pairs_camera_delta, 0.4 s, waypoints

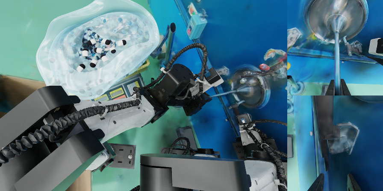R 371 141 489, 47 -26 85, 79 -31 -53, 33. L 213 9 469, 92 4 40, 21 80 -56, 8. Camera 1071, -4 -32 -95

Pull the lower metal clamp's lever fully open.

R: position x=+3 y=-2 z=+13 rotation rx=-0.2 ry=+0.8 rz=+0.6 | L: position x=+0 y=+0 z=+0 rotation rx=+0.1 ry=+0.0 rz=+0.0 grip=-8
